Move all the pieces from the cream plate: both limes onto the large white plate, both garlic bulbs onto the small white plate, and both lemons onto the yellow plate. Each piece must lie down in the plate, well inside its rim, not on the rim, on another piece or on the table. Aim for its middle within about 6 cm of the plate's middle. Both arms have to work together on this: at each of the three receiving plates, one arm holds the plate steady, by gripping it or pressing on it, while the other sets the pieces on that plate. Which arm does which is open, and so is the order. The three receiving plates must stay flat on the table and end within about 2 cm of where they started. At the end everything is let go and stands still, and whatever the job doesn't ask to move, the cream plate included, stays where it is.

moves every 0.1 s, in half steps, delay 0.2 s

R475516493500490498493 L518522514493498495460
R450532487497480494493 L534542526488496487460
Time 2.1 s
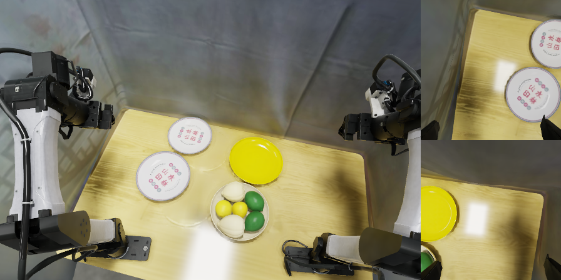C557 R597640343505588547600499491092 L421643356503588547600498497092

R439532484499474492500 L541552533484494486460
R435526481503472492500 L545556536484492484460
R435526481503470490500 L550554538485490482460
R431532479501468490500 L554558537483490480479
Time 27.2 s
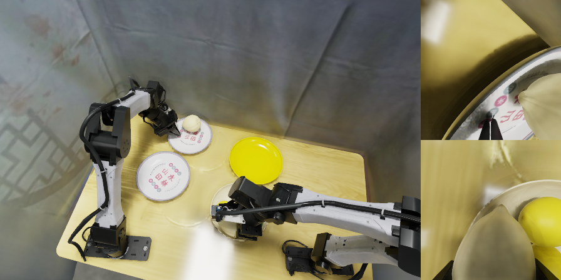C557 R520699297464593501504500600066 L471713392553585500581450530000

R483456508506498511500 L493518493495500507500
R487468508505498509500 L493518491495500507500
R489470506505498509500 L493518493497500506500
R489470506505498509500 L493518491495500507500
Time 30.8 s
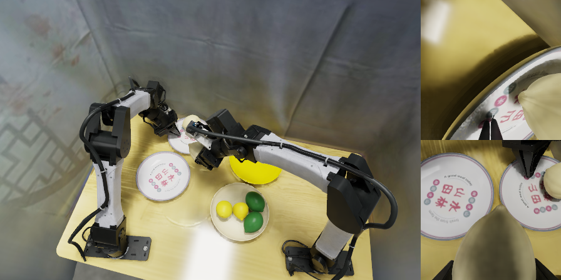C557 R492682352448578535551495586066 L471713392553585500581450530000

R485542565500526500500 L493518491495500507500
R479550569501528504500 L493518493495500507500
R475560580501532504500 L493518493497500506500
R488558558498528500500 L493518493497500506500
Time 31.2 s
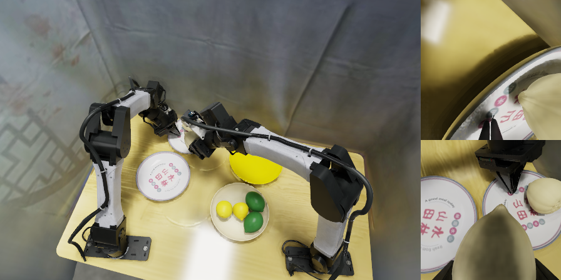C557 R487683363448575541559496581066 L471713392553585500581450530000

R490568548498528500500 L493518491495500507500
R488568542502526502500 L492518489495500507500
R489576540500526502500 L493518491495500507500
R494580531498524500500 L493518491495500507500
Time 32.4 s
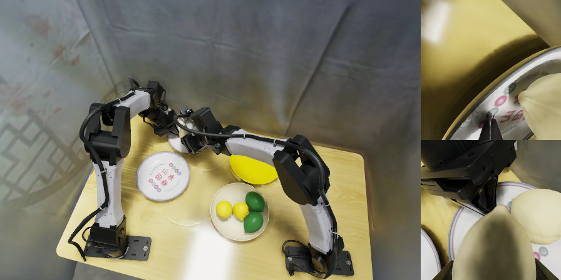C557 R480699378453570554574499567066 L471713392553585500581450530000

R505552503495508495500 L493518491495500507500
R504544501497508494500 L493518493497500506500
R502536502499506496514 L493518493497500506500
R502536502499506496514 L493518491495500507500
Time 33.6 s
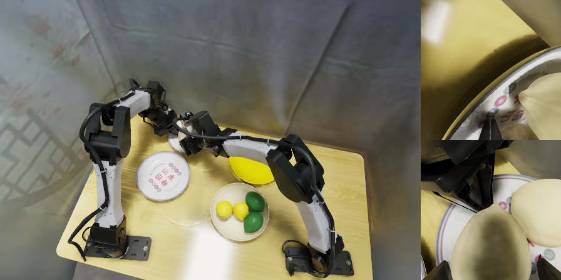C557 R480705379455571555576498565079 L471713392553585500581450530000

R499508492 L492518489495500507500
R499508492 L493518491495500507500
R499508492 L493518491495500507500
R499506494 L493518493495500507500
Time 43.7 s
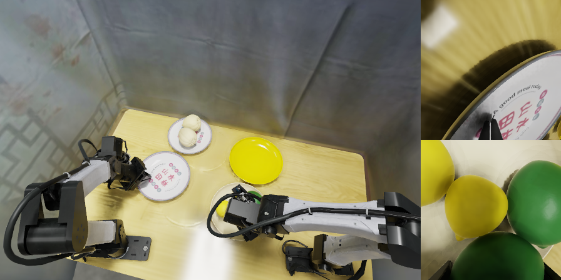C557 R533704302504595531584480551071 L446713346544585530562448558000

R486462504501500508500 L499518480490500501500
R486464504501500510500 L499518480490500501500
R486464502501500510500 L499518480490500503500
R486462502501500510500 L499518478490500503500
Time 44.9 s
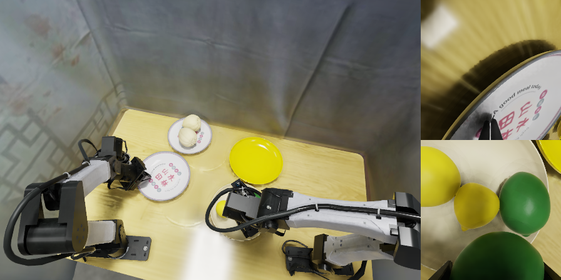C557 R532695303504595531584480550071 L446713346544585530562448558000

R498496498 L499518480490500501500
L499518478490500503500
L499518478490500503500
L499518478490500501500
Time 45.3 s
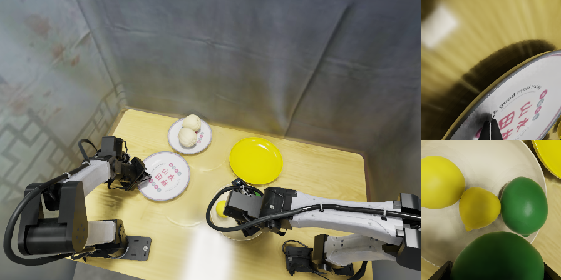C557 R531694303502595532584482550071 L446713346544585530562448558000

L499518480490500501500
L499518480490500501500
R478490515501490504500 L499518478490500503500
R454478533501482506500 L499518478490500503500
R437472545501476508500 L499518478490500501500
R430484548501470506500 L499518480490500501500
R432494548501468504500 L499518478490500501500
R430498548501466504500 L499518480490500503500
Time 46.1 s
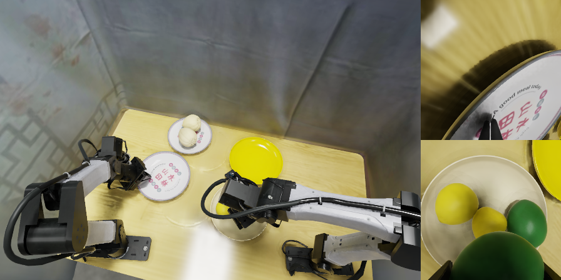C557 R524689308494594532582486555071 L446713346544585530562448558000

R450502533500472502500 L499518480490500503500
R448506533498470502500 L499518478490500501500
R441508538499470504500 L499518478490500501500
R426510548499468506500 L499518480490500501500
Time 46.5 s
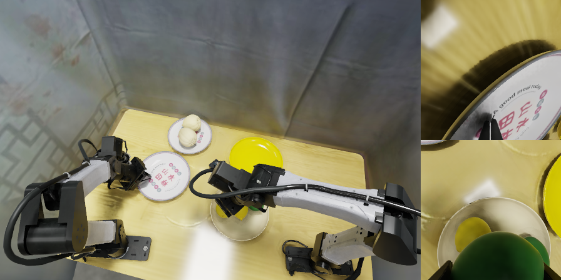C557 R514687316486594532575489565071 L446713346544585530562448558000

R446512532498474502500 L499518478490500501500
R446514532498472502500 L499518478490500503500
R438512537499470506500 L499518478490500503500
R426514548499468508500 L499518480490500501500
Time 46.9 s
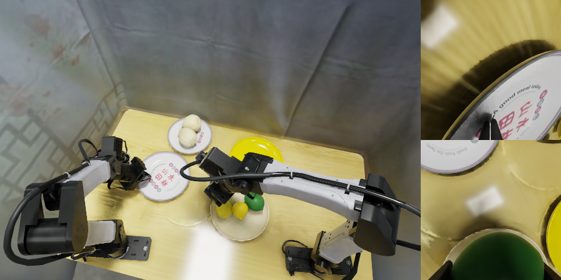C557 R506686323479593531568491573071 L446713346544585530562448558000

R444516534499474504500 L499518480490500501500
R444518532499472504500 L499518478490500501500
R436514537499470506500 L499518480490500503500
R424514547499468508500 L499518480490500503500
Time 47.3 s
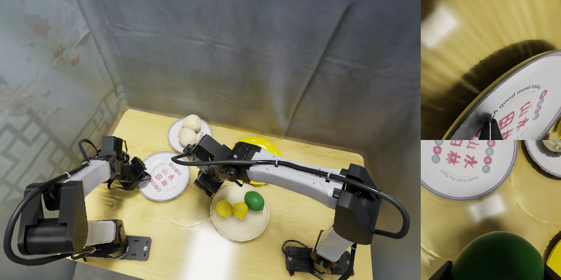C557 R497686330471591529559493581071 L446713346544585530562448558000

R442518532497474506500 L499518480490500501500
R442520530497474506500 L499518480490500501500
R436520535497472508500 L499518478490500501500
R425520545499468510500 L499518478490500501500
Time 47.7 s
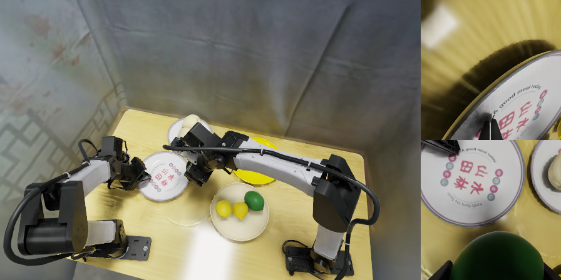C557 R488686338464590526549494587071 L446713346544585530562448558000

R444526532497474506500 L499518480490500503500
R443536528497472506500 L499518480490500503500
R437544529497470508500 L499518478490500501500
R430554536497468508500 L499518478490500501500
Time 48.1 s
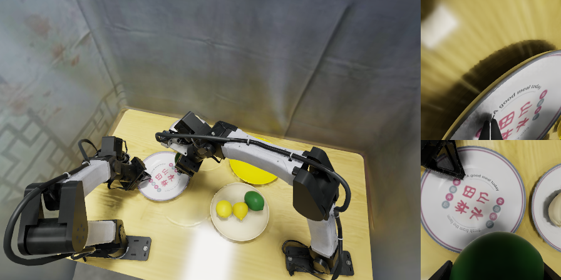C557 R477686346456587522537496593071 L446713346544585530562448558000

R447552523497474505500 L499518478490500501500
R456564514497474506500 L499518480490500503500
R461568507497474508500 L499518480490500503500
R463574507497474508500 L499518478490500501500
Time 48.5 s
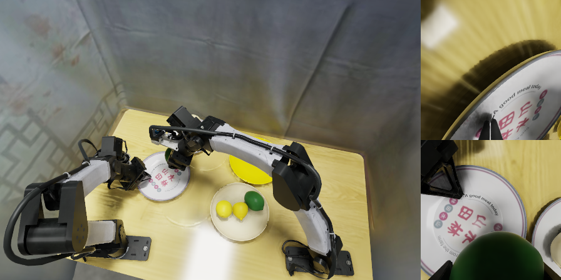C557 R469691352451585516526496597071 L446713346544585530562448558000

R470576504495476505500 L499518478490500501500
R476558499494480503500 L499518478490500501500
R479548497496486503500 L499518480490500501500
R483542496497492505500 L499518478490500503500
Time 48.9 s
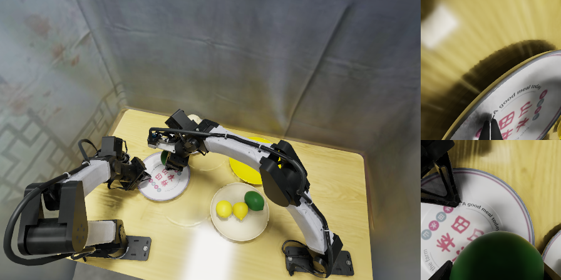C557 R464700354446584511515497599071 L446713346544585530562448558000

R485544496496494503500 L499518478490500503500
R493552491494494499500 L499518478490500501500
R494560489492496497500 L499518480490500501500
R494560489494496497500 L499518480490500501500
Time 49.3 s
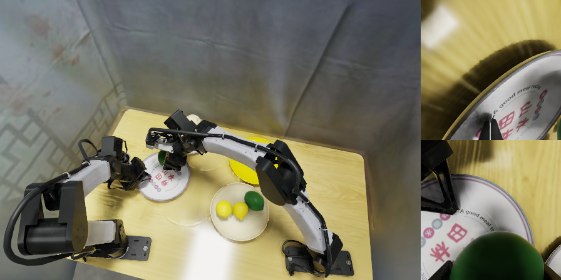C557 R462701355443582511512496599071 L446713346544585530562448558000

R496558488494496497500 L499518478490500503500
R498558486491496495500 L499518478490500503500
R502558484491496495500 L499518480490500501500
R502554484491496495514 L499518480490500501500
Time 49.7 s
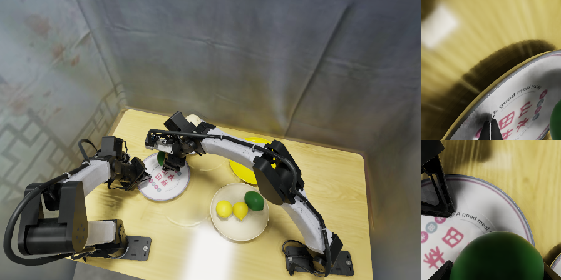C557 R460703356442581511512495599071 L446713346544585530562448558000

R502548484491496495514 L499518478490500501500
R504548481491496495509 L499518478490500503500
R504548481491496495500 L499518480490500503500
R504548481491496495500 L499518480490500501500
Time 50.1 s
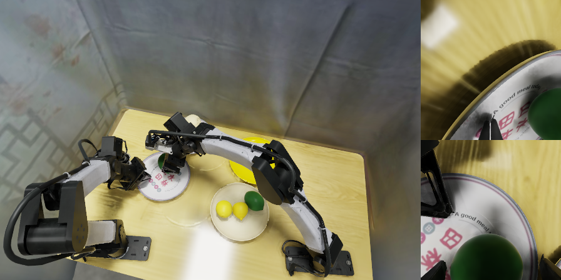C557 R460704356442581511512495599084 L446713346544585530562448558000

R506546483491496493500 L499518478490500501500
R504534487493498495500 L499518478490500501500
R503516494 L499518480490500501500
R503514495 L499518480490500503500
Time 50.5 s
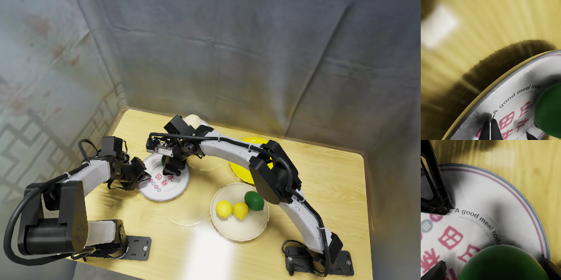C557 R461708355443582508511498599084 L446713346544585530562447558000

R504512497 L499518480490500503500
R506512497 L499518480490500503500
R506512499 L499518480490500503500
R506512499 L499518480490500503500
R504512497 L499518480490500503500
R504512497 L497518480490500503500
R506512499 L497518480490500503500
R506510499 L497518480490500503500
R504510499 L497516480490500503500
R504512499 L497516480490500503500
R504510499 L497516480490500503500
R504510497 L497516480490500503500
R502490500502502500500 L497516480490500503500
R500470502505502503500 L497516480490498503500
R499436504509502509500 L497516480490500503500
R495400507512502514500 L497518480490500503500
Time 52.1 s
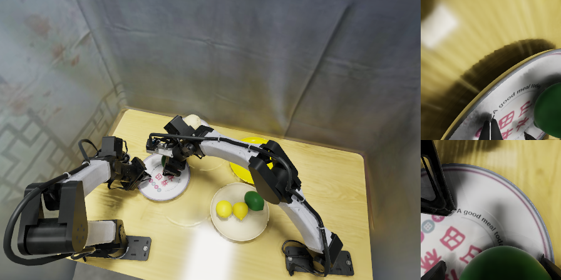C557 R460708355443582507510498599084 L446713346544585530562447558000

R520390497514496510500 L497518480490500503500
R543378490513490506500 L497516480490500503500
R547368490515486508500 L497518480490500503500
R552372493520482511505 L497518480490500503500
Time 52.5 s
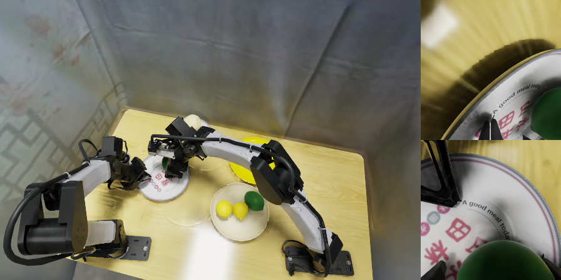C557 R464709352446584505509500600084 L446713346544585530562447558000

R559388488520478511505 L497516480490500503500
R564406479517476508500 L497516480490500503500
R563412477517474506500 L497516480490500503500
R563416477517474508500 L497516480490500503500
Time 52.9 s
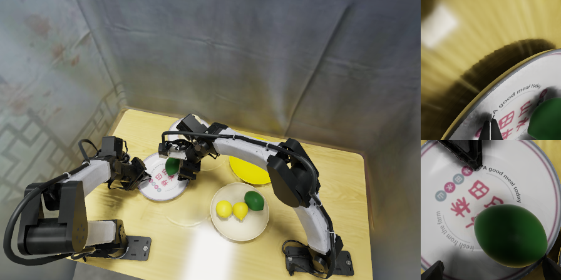C557 R476703347450586502502499600088 L446713346544585530562447558000

R562416479517472508500 L497516480490500503500
R562418479517472508500 L497516480490500503500
R562422479517472508500 L497516480490500503500
R562426479517472508500 L497518480490500503500
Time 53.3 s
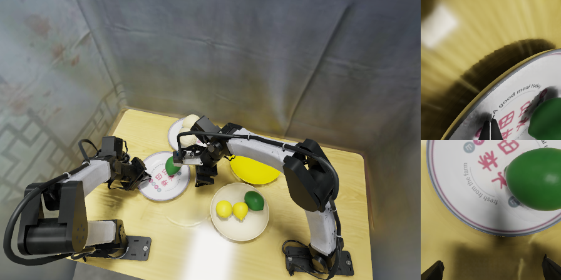C557 R490702341456590495491500600088 L446713346544585530562447558000

R562428479517472508500 L497516480490500503500
R562432479517472508500 L497516480490500503500
R562436479517472508500 L497516480490500503500
R562438481517472508500 L497516480490500503500
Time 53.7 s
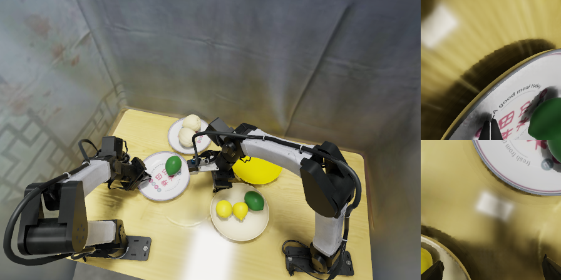C557 R504701335463592490479502598088 L446713346544585530562447558000

R564442481519472505500 L497516480490500503500
R564444483519472505500 L497516480490500503500
R566448483521472503500 L497516480490500503500
R569452487521474503500 L497516480490500503500
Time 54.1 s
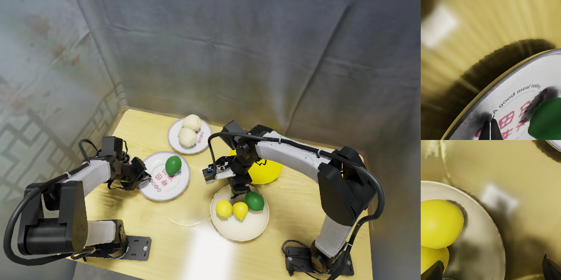C557 R517699329468593485467504594088 L446713346544585530562447558000

R565456489520474501500 L497516480490500503500
R544458500521480503500 L497516480490500503500
R535460503521482505500 L497516480490500503500
R533462502519484505500 L497516480490500503500
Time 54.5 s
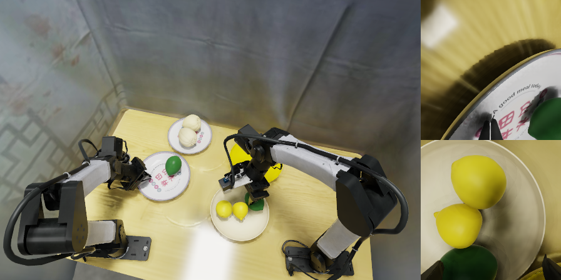C557 R528698324473595481458506591088 L446713346544585530562447558000

R533460502519486504500 L497516480490500503500
R525460505519486505500 L497516480490500503500
R521462507519488505500 L497516480490500503500
R517464510517490506500 L497516480490500503500
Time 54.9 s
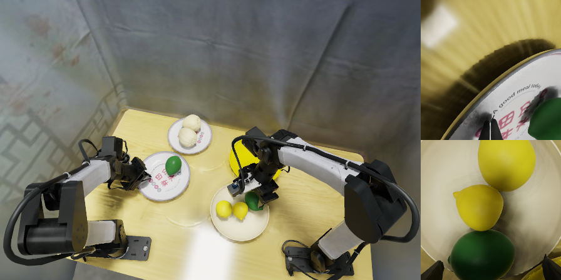C557 R535698321477595480451506587088 L446713346544585530562447558000

R515464510517492506500 L497516480490500503500
R514466510517492506500 L497516480490500503500
R514466510517494506500 L497516480490500503500
R512466511517494506500 L497516480490500503500
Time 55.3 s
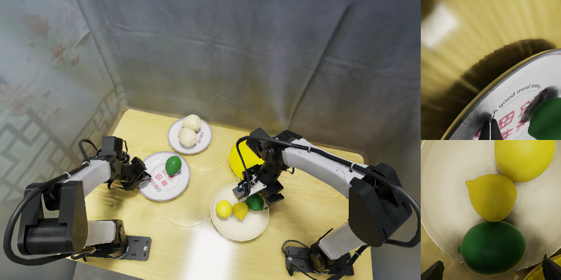C557 R538698320479596480448506585088 L446713346544585530562447558000

R508464511517496506500 L497516480490500503500
R502464514517496508500 L497518480490500503500
R498464516517498508500 L497516480490500503500
R498466516515498508500 L497516480490500503500
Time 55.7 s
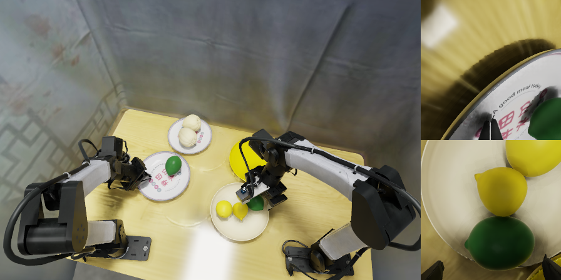C557 R541698319481596480446507584088 L446713346544585530562447558000

R498466516515498508500 L497516480490500503500
R496466515515498508500 L497516480490500503500
R496470513513498506500 L497518480490500503500
R495478511509500505500 L497516480490500503500
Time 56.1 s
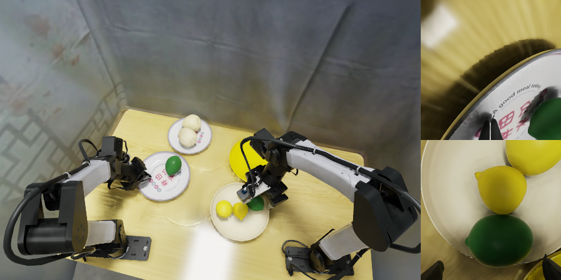C557 R541696320480596482446504584088 L446713346544585530562447558000

R495486511506500503500 L497516480490500503500
R493490511 L497518480490500503500
R495492509 L497516480490500503500
R497494506 L497516480490500503500
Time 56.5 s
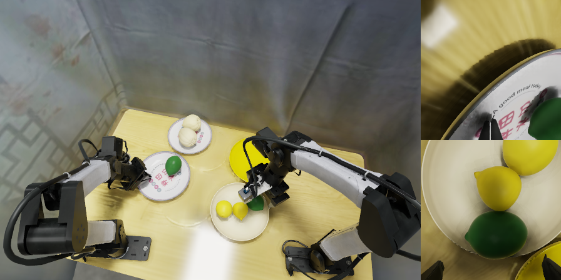C557 R541694320478597485445501584088 L446713346544585530562447558000

R499496504 L497518480490500503500
R498498502 L497518480490500503500
L497516480490500503500
L497516480490500503500
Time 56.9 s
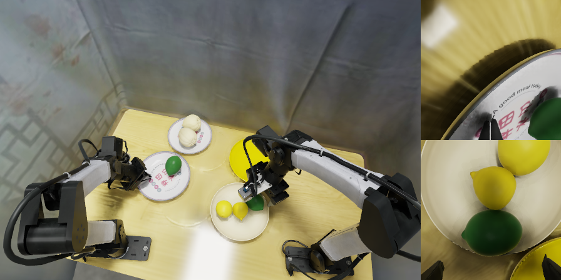C557 R541693321478597487445499584088 L446713346544585530562447558000

L497516480490500503500
R495524495500510500500 L497518480490500503500
R490548489500520500500 L497516480490500503500
R493566479495520497500 L497516480490500503500
R497574466489514493500 L497516480490500503500
R498564468489508493500 L497516480490500503500
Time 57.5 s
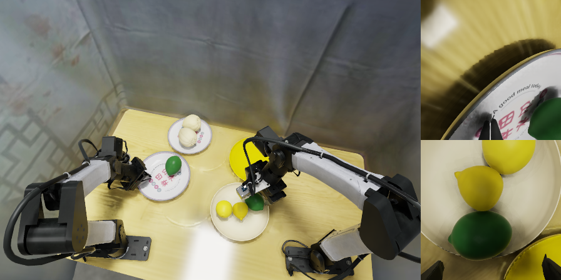C557 R539695323474596492448494585088 L446713346544585530562447558000

R500558470487504492500 L497518480490500503500
R502552471487502492500 L497516480490500503500
R502546471487502492500 L497516480490500503500
R504538473489502493500 L497516480490500503500
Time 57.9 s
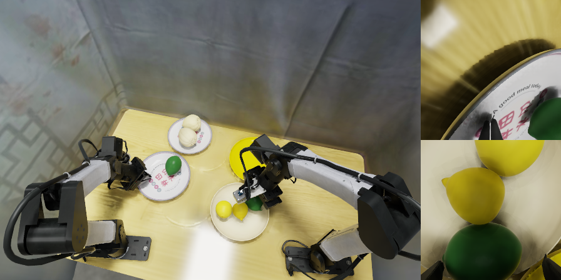C557 R538702322474596493453493588088 L446713346544585530562447558000

R506534473489500493500 L497518480490500503500
R507532475489500493500 L497516480490500503500
R507530475489500493500 L497518480490500503500
R507530475489500493500 L497516480490500503500
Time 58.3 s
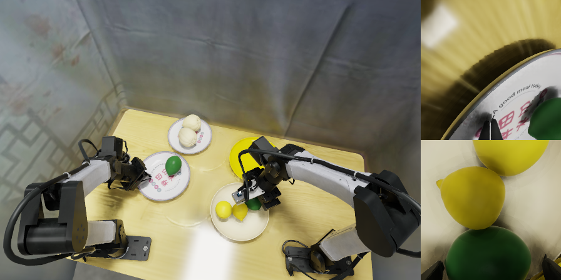C557 R537704322474596493453494588088 L446713346544585530562447558000

R507530475489500493500 L497518480490500503500
R507530475489500493494 L497516480490500503500
R505522479491500493494 L497516480490500503500
R500510488495500497488 L497516480490500503500
R499504494498500498488 L497516480490500503500
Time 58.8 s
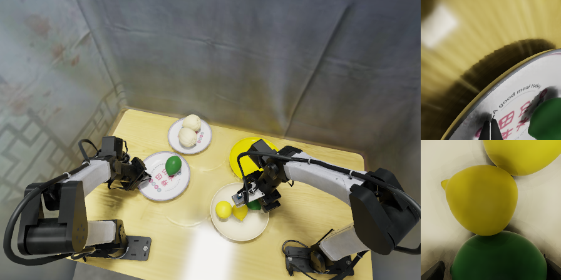C557 R538707320476596490453497588086 L446713346544585530562447558000

R502502498498500500488 L497516480490500503500
R502502498498500500488 L497516480490500503500
R502502498498500500488 L497516480490500503500
R502502498498500500494 L497516480490500503500
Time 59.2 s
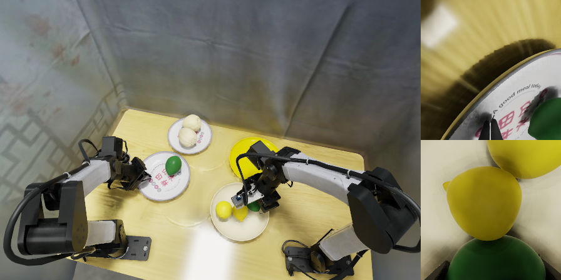C557 R538708319477597489453499588076 L446713346544585530562447558000

R502502498498500500494 L497516480490500503500
R494490503500500500494 L497516480490500503500
R485476506500500500504 L497516480490500503500
R481448511 L497518480490500503500
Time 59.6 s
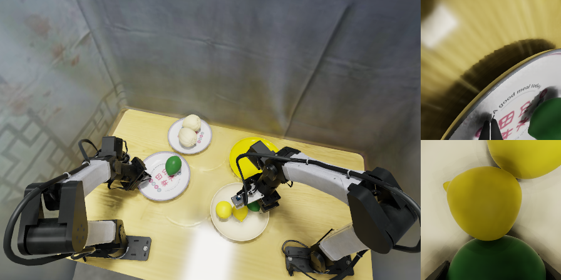C557 R538708319477597489453499588076 L446713346544585530562447558000

R480422517 L497516480490500503500
R477416525509500507500 L497516480490500503500
R479420523511500509500 L497516480490500503500
R482440519511500509500 L497516480490500503500
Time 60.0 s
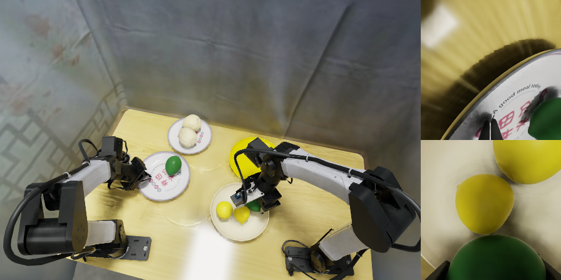C557 R538703318480597484453505588076 L446713346544585530562447558000

R482454519511500509500 L497516480490500503500
R484464516511500509500 L497518480490500503500
R486466514511500509500 L497516480490500503500
R486466514511500509500 L497516480490500503500
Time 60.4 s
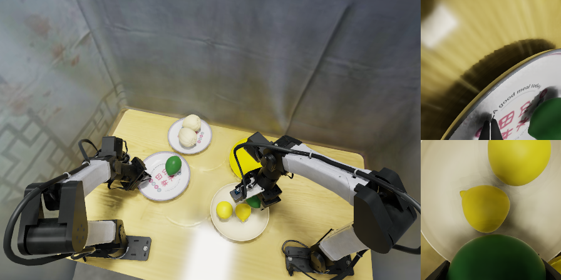C557 R537698319480597484453504588076 L446713346544585530562447558000

R486468514511500509500 L497516480490500503500
R488472514509500507500 L497516480490500503500
R493484507 L497516480490500503500
R498494502 L497518480490500503500
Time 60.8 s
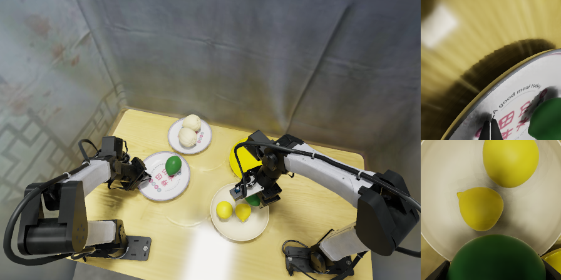C557 R536696319478597487453501588076 L446713346544585530562447558000

L497516480490500503500
L497516480490500503500
L497518480490500503500
L497516480490500503500
R475492506501516504500 L497516480490500503500
R449486511503532508500 L497516480490500503500
R429484516504544512500 L497516480490500503500
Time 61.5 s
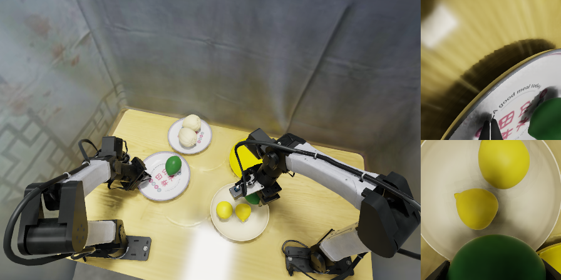C557 R535694320476597489454499589076 L446713346544585530562447558000

R426488518502552514500 L497516480490500503500
R427494516500558512500 L497516480490500503500
R429498516497560510500 L497516480490500503500
R430502518497562510500 L497516480490500503500
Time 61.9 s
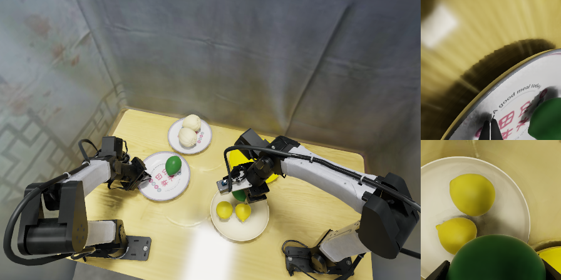C557 R524691322468595498470492595076 L446713346544585530562447558000

R430506520497562508500 L497516480490500503500
R432514521497562506500 L497518480490500503500
R433518523497562506500 L497516480490500503500
R433518525499564506500 L497516480490500503500
